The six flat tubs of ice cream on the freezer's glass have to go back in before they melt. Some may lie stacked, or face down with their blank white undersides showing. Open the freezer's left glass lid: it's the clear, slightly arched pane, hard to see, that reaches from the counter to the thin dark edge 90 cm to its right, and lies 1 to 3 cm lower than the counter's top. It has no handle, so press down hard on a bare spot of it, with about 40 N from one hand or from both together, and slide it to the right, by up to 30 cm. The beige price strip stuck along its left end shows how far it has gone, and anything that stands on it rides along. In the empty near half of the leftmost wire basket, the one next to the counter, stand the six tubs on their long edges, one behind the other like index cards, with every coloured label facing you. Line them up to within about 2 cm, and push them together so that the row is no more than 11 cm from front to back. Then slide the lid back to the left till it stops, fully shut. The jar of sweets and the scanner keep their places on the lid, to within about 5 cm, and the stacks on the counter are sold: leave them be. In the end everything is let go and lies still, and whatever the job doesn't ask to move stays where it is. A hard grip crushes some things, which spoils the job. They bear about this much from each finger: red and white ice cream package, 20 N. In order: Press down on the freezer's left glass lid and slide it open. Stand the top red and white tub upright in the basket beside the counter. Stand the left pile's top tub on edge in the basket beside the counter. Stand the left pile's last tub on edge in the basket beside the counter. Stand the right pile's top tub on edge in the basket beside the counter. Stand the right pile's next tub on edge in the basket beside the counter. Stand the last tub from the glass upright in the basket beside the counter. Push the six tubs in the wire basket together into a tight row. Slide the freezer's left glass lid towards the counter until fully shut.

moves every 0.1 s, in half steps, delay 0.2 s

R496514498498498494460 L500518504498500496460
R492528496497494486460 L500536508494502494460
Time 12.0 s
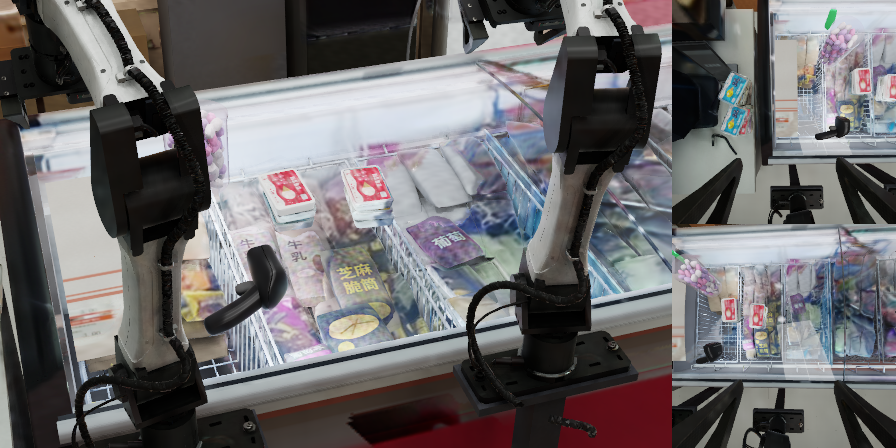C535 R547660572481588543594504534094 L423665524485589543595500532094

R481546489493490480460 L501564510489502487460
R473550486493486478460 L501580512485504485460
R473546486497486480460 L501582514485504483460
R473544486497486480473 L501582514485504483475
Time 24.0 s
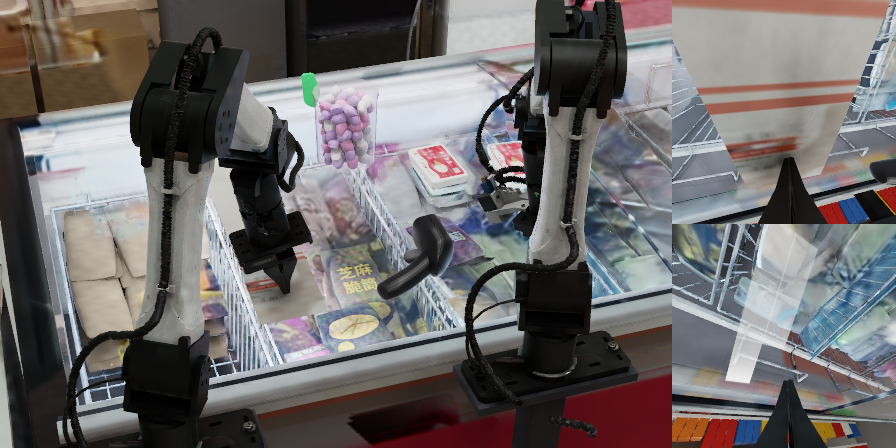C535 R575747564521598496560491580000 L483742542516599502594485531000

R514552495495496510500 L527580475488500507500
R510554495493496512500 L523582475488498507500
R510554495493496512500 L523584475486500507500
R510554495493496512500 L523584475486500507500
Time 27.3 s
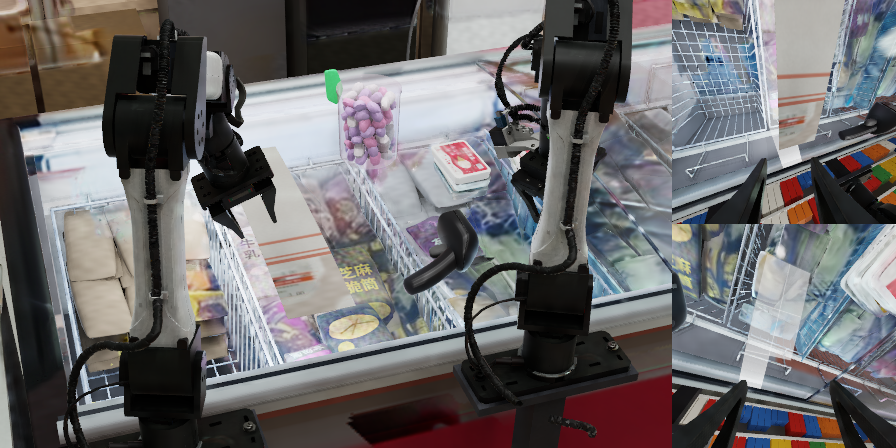C535 R573730575508600502568493573085 L474720548530595510590469530044

R443462585531520526500 L445428511526516473500
R443464585531518524500 L447428511526516473500
R443470583531518524500 L445430513525514475500
R441472585531518526500 L447436511524514473500
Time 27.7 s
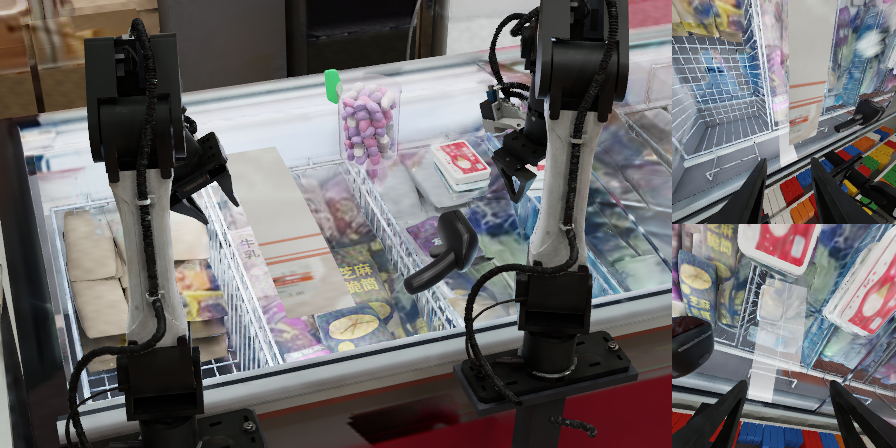C535 R566725582500599510575494565085 L462715550539591515587458525044

R445470589533518526500 L449446509520514473500
R443464595535518526500 L445458513519514477500
R445464593535518524500 L449472515517514483500
R447464587533516524500 L455478516517514485500
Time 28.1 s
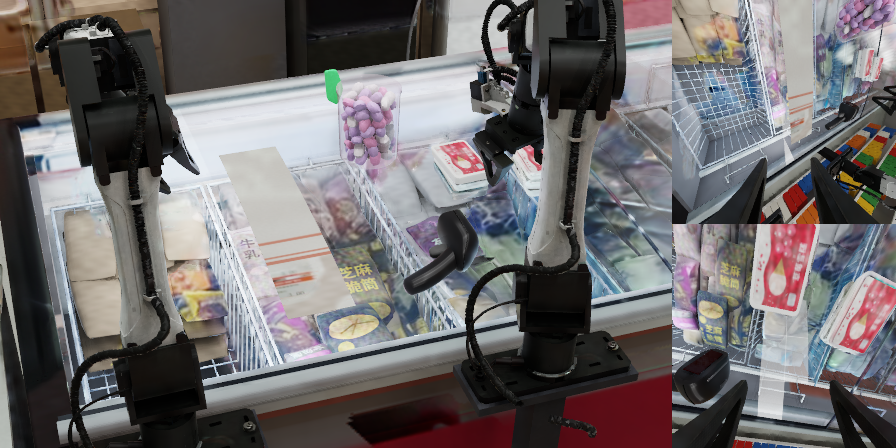C535 R558722591492598519582496557085 L448704554548584526584448516044

R456468580531514520500 L467482512515512487500
R458468574527512520500 L475484511513510489500
R458470572527512520500 L481488509511508489500
R458468568525510517500 L483490511509506490500
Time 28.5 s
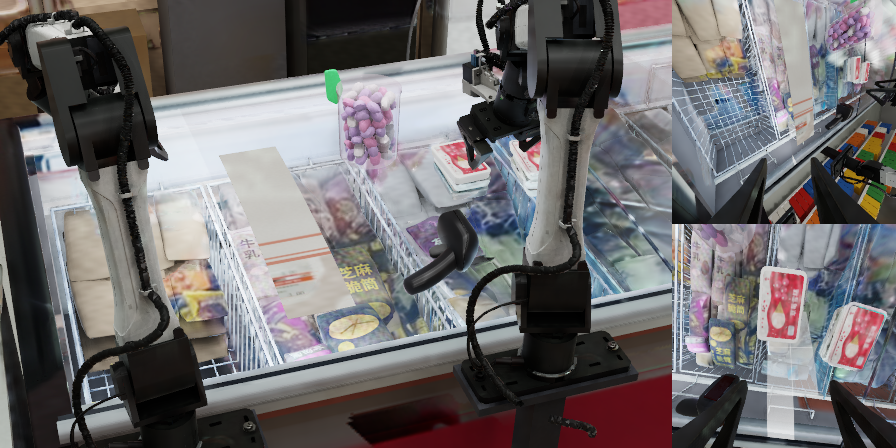C535 R553719597487595527587498549085 L438701557551581531583445509044

R462470564523508517500 L485492509509506490500
R467470560523506515500 L490494507507504490500
R469472558523506513500 L498496504505504490500
R469474556521504513500 L502498504503502490500
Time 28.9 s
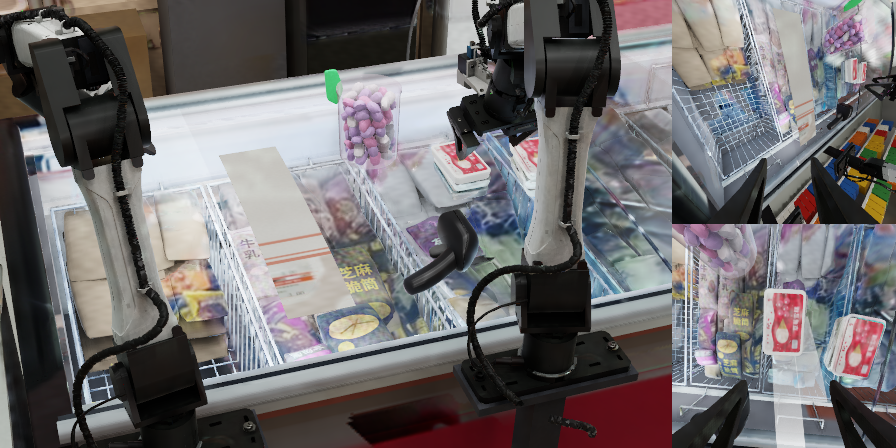C535 R549718601485594531590500543085 L435700558551579533583444505044

R467474556521504513500 L504500502503502488500
R471474554521504513500 L504500504503502488500
R475474551521502511500 L504500504503502490500
R477474549522500509500 L504500504503500490500
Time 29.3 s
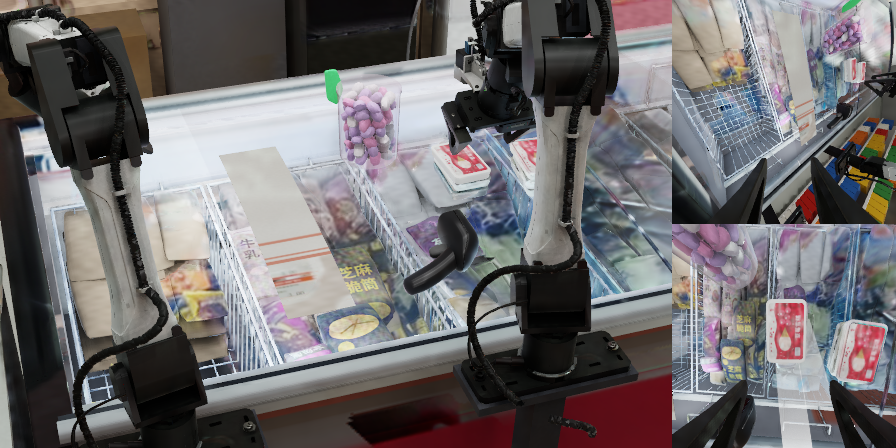C535 R547717603484593533592502540085 L434699558552579533583444504044

R479474547520498509500 L504500502502500492500
R479476545520496507500 L504498502500500494500
R482476543520496507500 L502500500
R482476543520496507500
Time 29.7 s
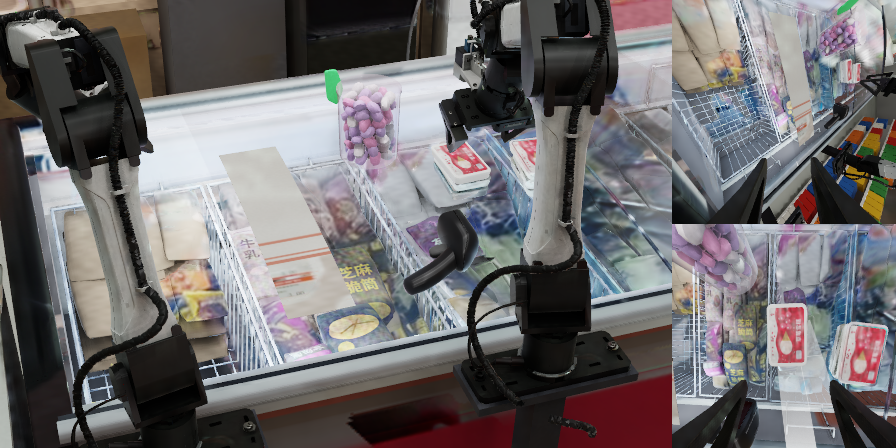C535 R547717604483592534593503538085 L434699559554577533581442503044

R484478539518496507500
R488482531514498505500
R493488522510498503500
R497494510
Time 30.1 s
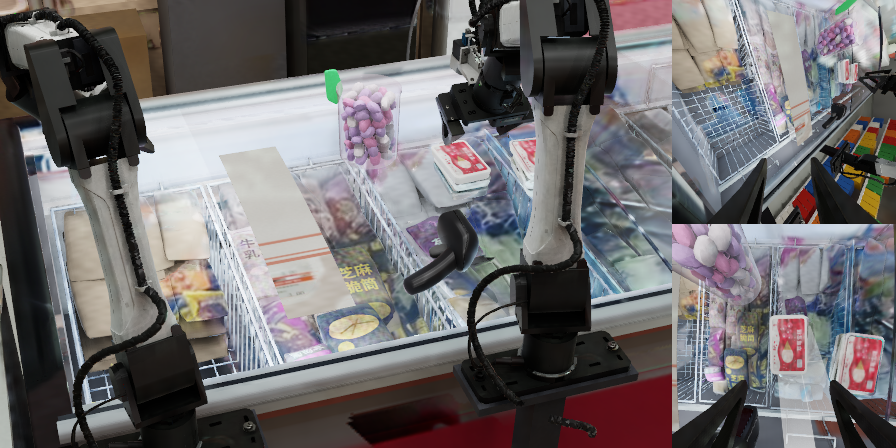C535 R545715607481590538592503539085 L435699559556576533580440503044

hold
hold
hold
R502502496
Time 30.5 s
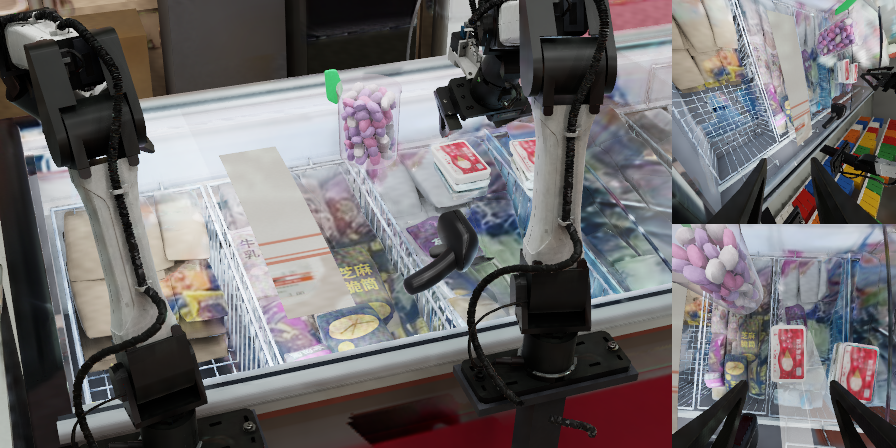C535 R544713610479588542592503540085 L435699559556576533580440503044

R502502496
R502502496
R502502498
R502502498
R502502498
R502502498
R502502496
hold
R502502498
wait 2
R502516498
R502528498
R502548498
R502564496
R502572492
R504564494
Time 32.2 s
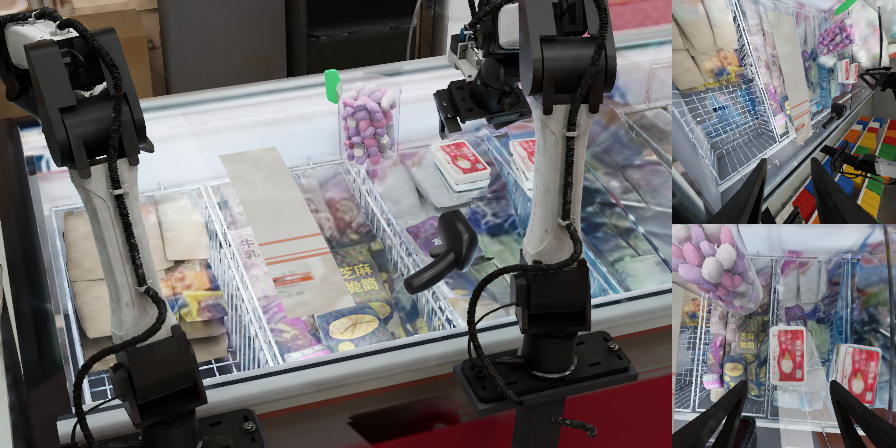C535 R544716610479588542592503540085 L435699559556576533580440503044

R502548498
R502538502502500498500
R502534504
R502534502
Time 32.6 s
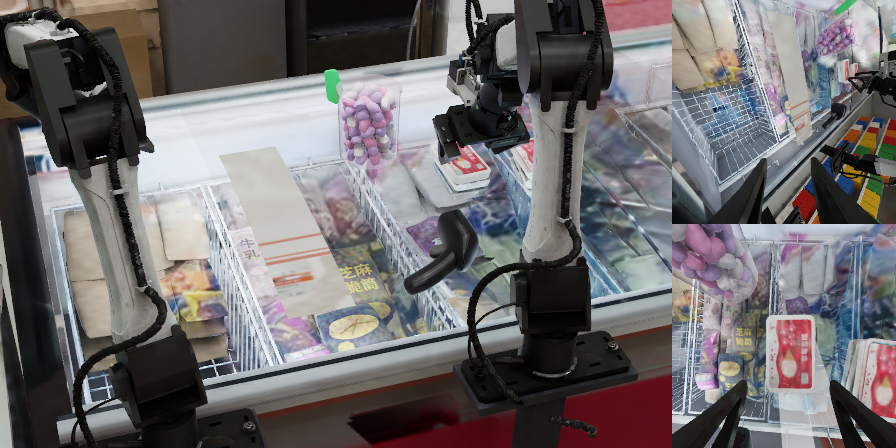C535 R544724609479589540592503539085 L435699559556576533580440503044

R504532496
R502530496
R504530496
R502532498
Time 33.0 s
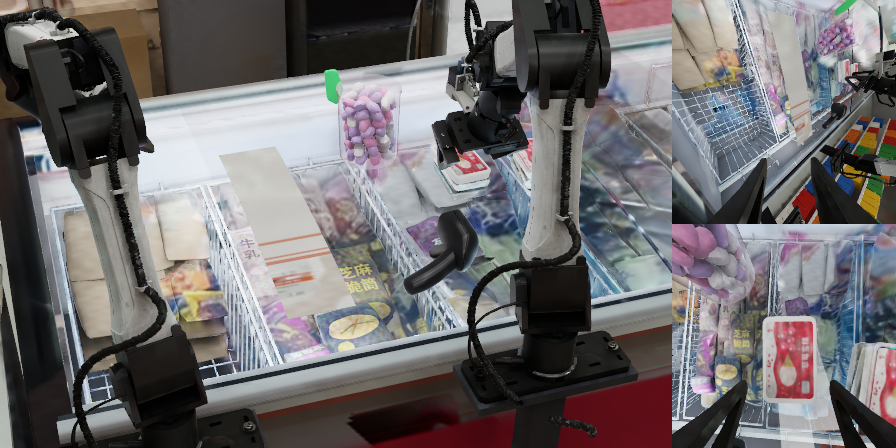C535 R544727610479589541592503539085 L435699559556576533580440503044

R504532496
R504526494
R504520494
R504516492
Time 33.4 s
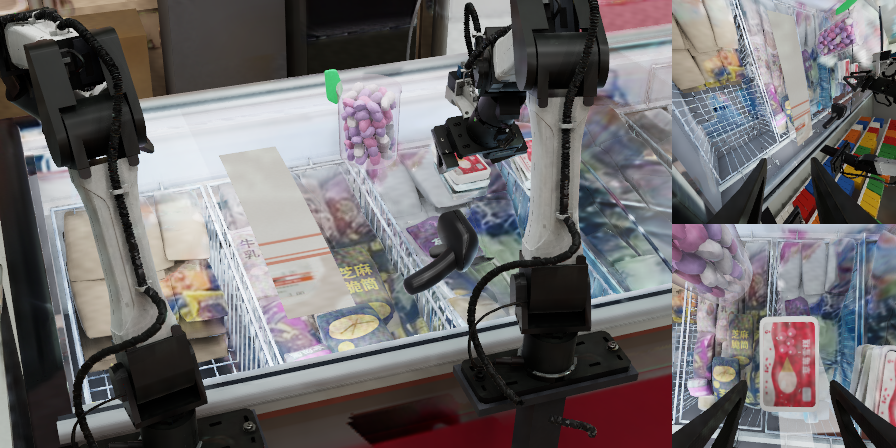C535 R544730611479589541592503539085 L435699558555576533580440503044

R504516492
R504516492
R505518490
R502514492
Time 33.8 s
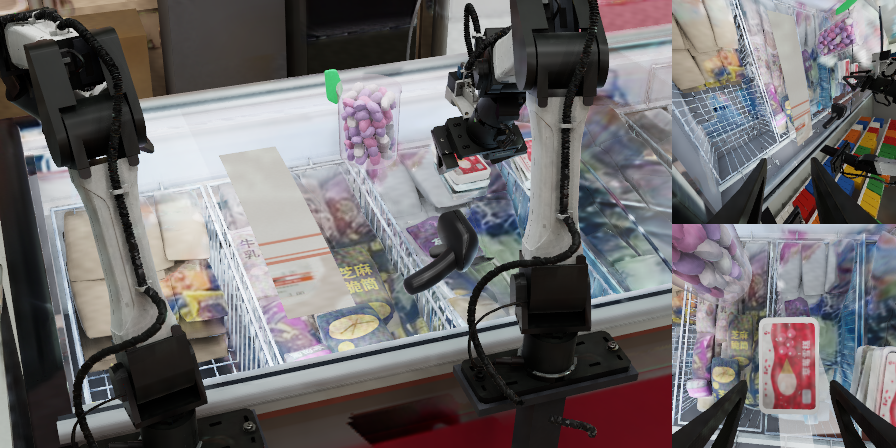C535 R544730611479589542592503540085 L435699558555576533580440503044

R502510496
R502504500
hold
hold
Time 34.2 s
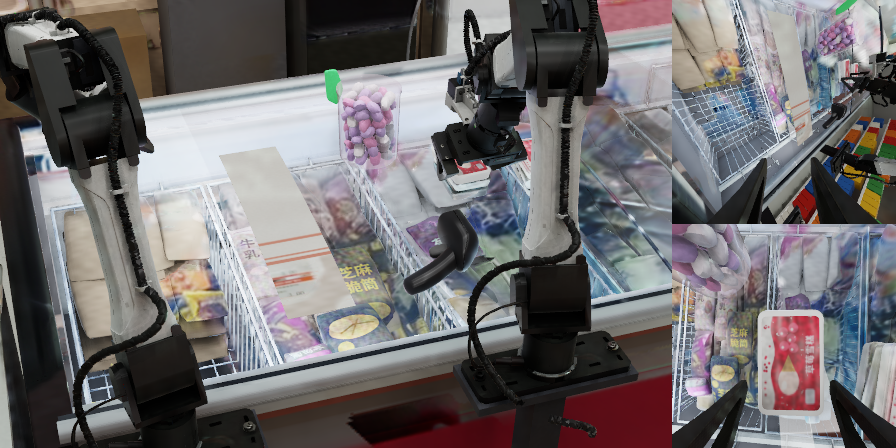C535 R544732610479589541592503540085 L435699558555576533580440503044

hold
R502498500498500500495 L502500502
R502500500498500500495 L504500502
R500498500498500500495 L506500504
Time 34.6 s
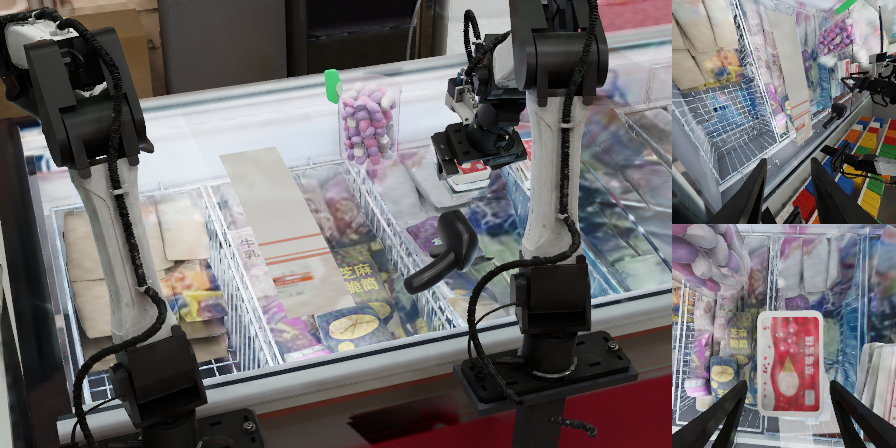C535 R544732610479589541592503540085 L435699558555576533580440503044

R500498500498500500495 L508500504502500500500
R500498500498500500495 L512500507
R500498500498500500495 L514500509
R500498500498500500495 L518498509
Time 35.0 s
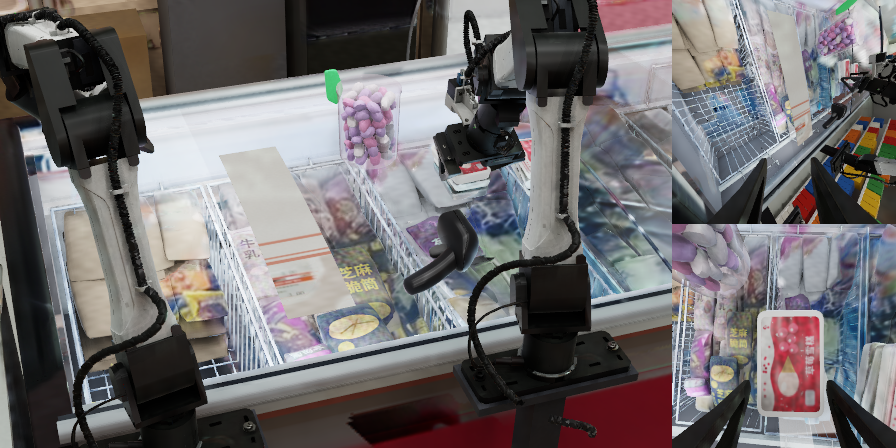C535 R544732610479589541592503540079 L435699558555576533580440503044

R500496500500500500495 L517498511
R500496500500500500495 L523498511
R500494502500500500495 L527498512
R500494502500500500495 L531498512
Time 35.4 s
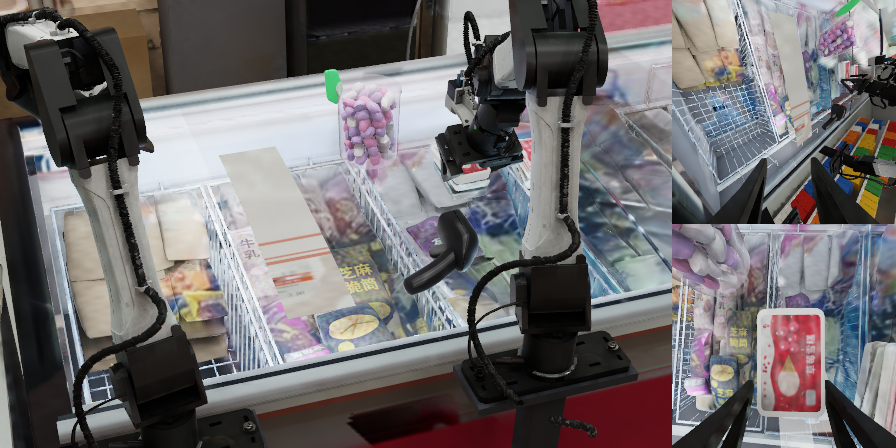C535 R544732609480589540592503540071 L435699559555576533580440505044

R500494502500500500495 L531498512
R498496502502500500495 L534496510
R500498502502500500495 L534494510
R500498502502500500495 L536494510506500502500
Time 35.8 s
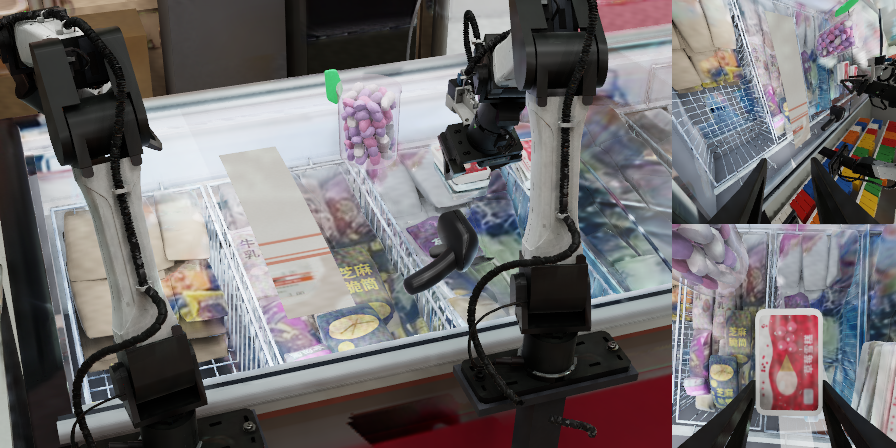C535 R545732610480590540592503539065 L437699560556576533580440504044

R500498502502500500495 L538492510506500502500
L539488510508500504500
L539486512508500504500
R500488492496500500500 L537486512508500504500
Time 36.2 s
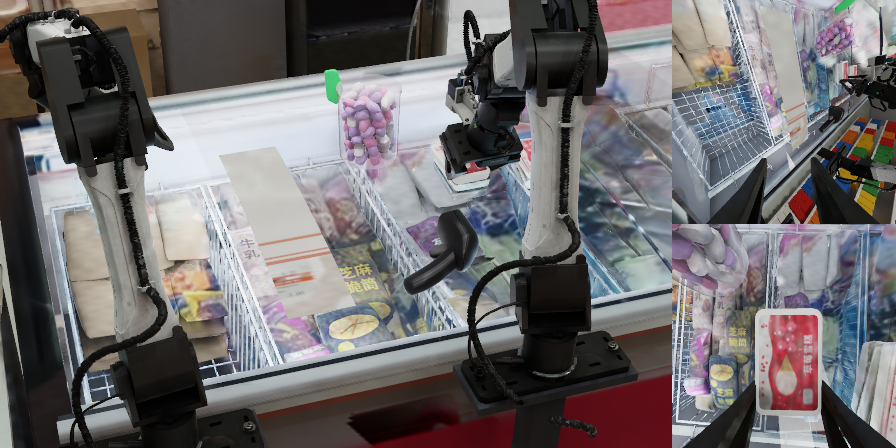C535 R545732610480590540592503539060 L441700562556576532580440505044

R501478482490500499508 L537488512506500502500
R501458478488500499500 L537490512506500502500
R499438476490500501500 L539490512
R487414479496500506500 L538488510506500502500
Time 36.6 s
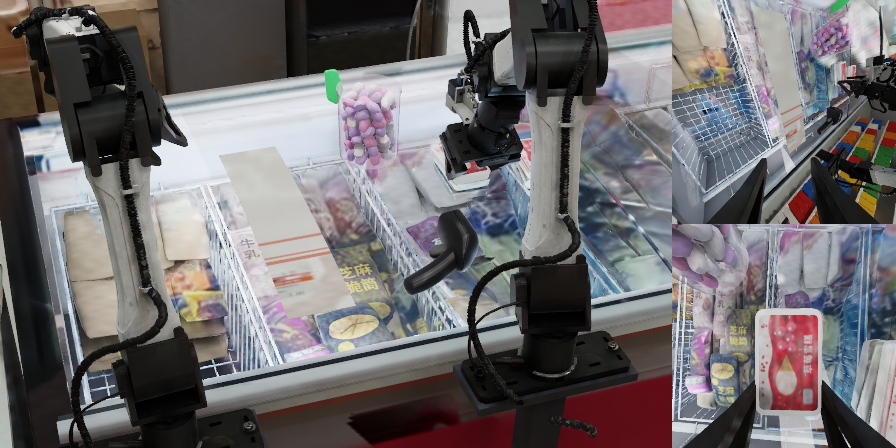C535 R545732609480591538592503539060 L446700563556577532580440505044

R475394485501502510500 L534486510506500502500
R466390490505502512500 L530486508506500502500
R443404483507506520500 L528488506506500502500
R422426470504508528500 L526488505508500502500
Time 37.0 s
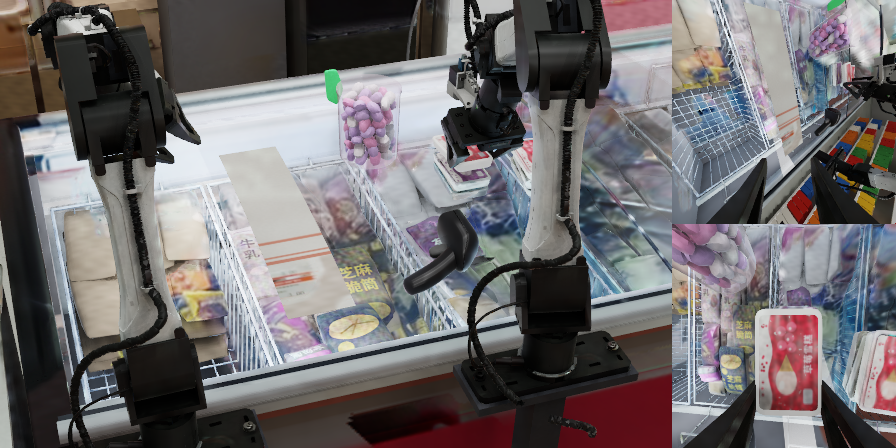C535 R544723607480592535592505539060 L450700564556577531580440505044

R408438461502510534500 L528488506508500502500
R430456466500508530500 L524488505508500502500
R432464460498510530500 L524488505508500502500
R430468456496514532500 L524488505508500502500
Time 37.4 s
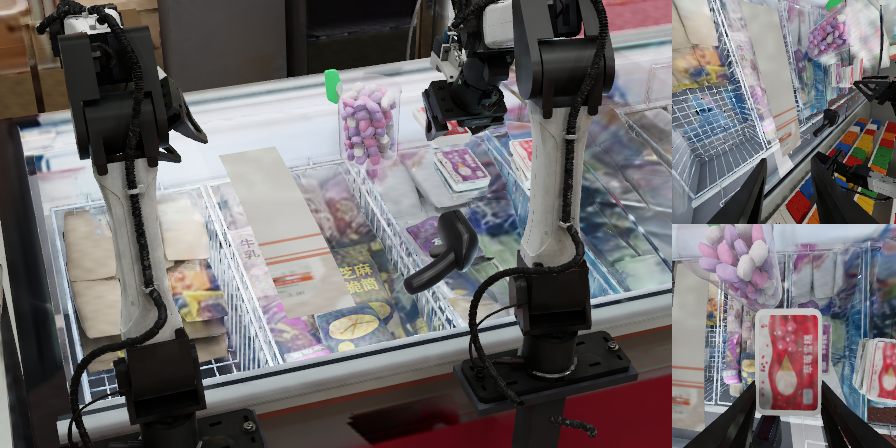C535 R534712605473588539592511538060 L452700565556577531580440506044

R417462451498514534500 L526488505508502502500
R430462464502510530500 L522486505508502502500
R432458470504512532500 L522486505508502502500
R429460474506514534500 L522486505508500502500
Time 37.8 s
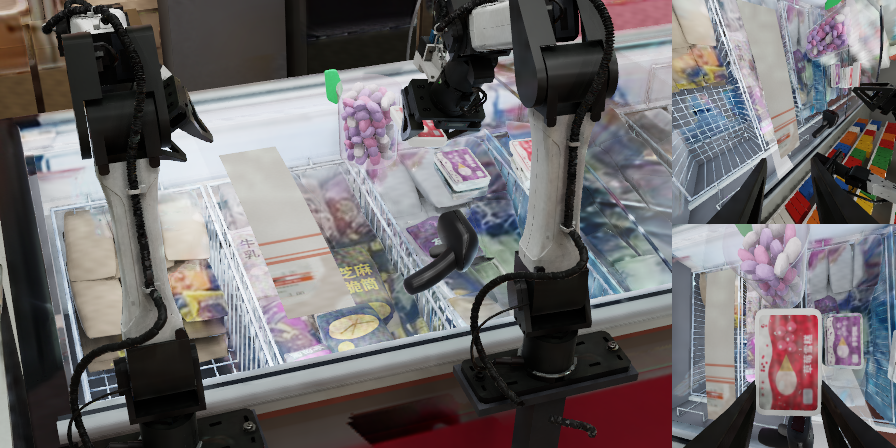C535 R526710600468587537592520533060 L454700566556577531580440506044

R416458469506516536500 L524486507508500502500
R429460476506510530500 L522486505508502502500
R429456480508512535500 L520486505508502502500
R427458478508514536500 L520486505508502502500
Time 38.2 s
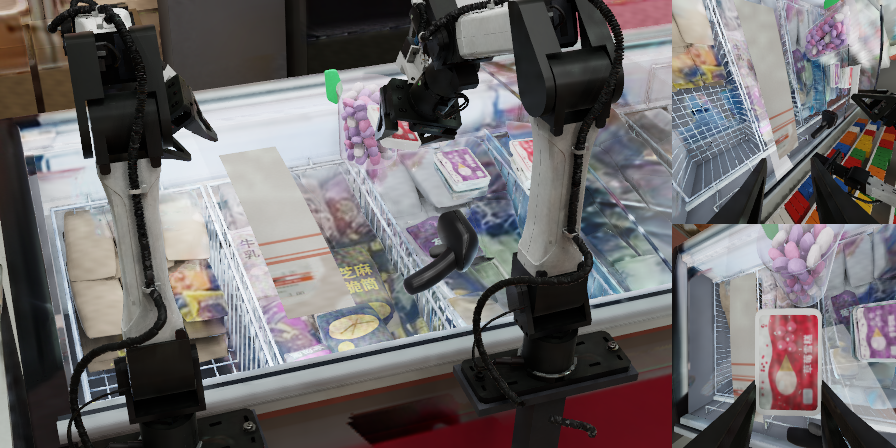C535 R515707594459583538591532528060 L455700566556577531580440506044

R416460469508516540500 L522486505508500502500
R429460478508510535500 L520486505508502502500
R433462482508514535500 L520486507510502503500
R431462482508516536500 L520486505510502503500
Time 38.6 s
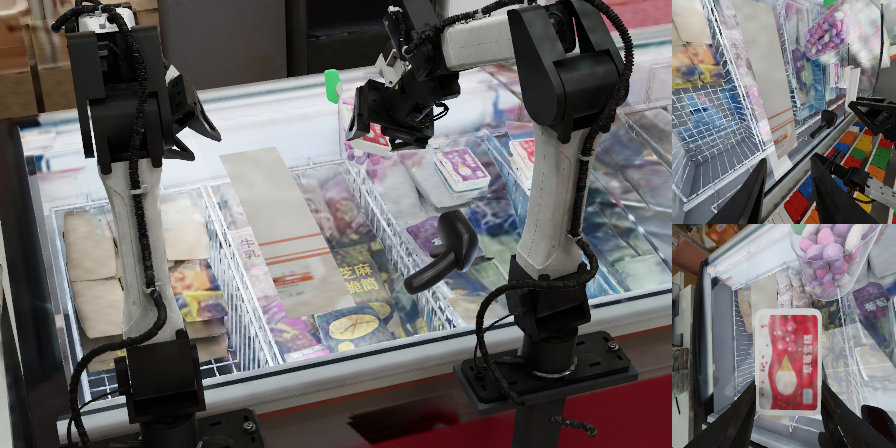C535 R504705589452578539587542524060 L457700566556577531580440506044

R420466470508516540500 L522486507510500503500
R410468463508516542500 L522486505508502502500
R414466469508518544500 L522486503508502502500
R429464482508520540500 L520486503508502502500
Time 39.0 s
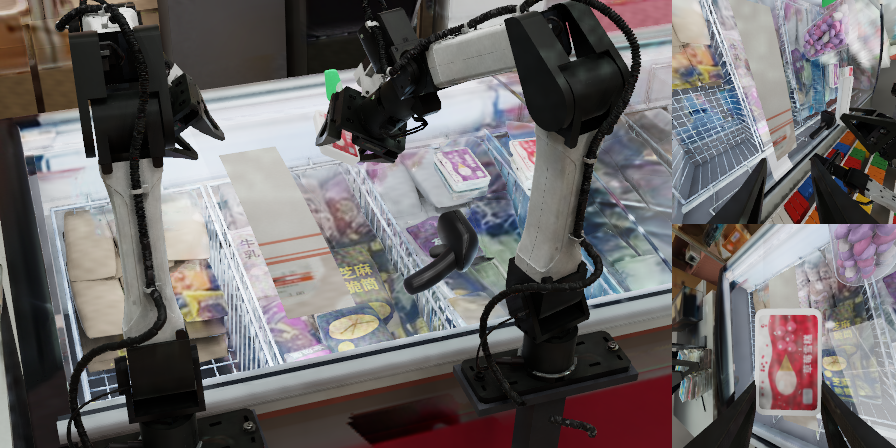C535 R493705583444573539582553519060 L458699567556577531580440506044

R431464482506520540500 L520486503508500502500
R427466478506522542500 L520486503508500502500
R437472480506518538500 L518484505508500502500
R445484479502516532500 L516486503508502500500
